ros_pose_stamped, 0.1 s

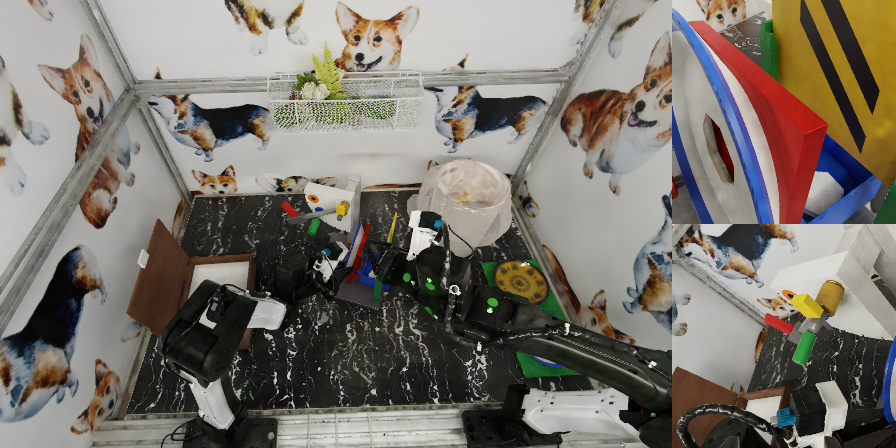R 270 -16 336, 83 51 -25, 23 -71 -67, 35. L 358 37 123, 55 -79 -28, -82 -57 -1, 19. Camera -128 69 894, 63 -1 -77, -3 -100 -1
right_pose: {position: {x: 0.2698, y: -0.0160, z: 0.3356}, orientation: {x: -0.786, y: 0.083, z: -0.486, w: 0.374}}
right_gripper: {position: 0.0349}
left_pose: {position: {x: 0.3577, y: 0.0370, z: 0.1227}, orientation: {x: 0.707, y: -0.378, z: 0.532, w: 0.274}}
left_gripper: {position: 0.0186}

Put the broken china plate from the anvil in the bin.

right_pose: {position: {x: 0.2698, y: -0.0160, z: 0.3356}, orientation: {x: -0.786, y: 0.082, z: -0.486, w: 0.373}}
right_gripper: {position: 0.0353}
left_pose: {position: {x: 0.3615, y: 0.0358, z: 0.1294}, orientation: {x: 0.701, y: -0.375, z: 0.540, w: 0.277}}
left_gripper: {position: 0.0183}
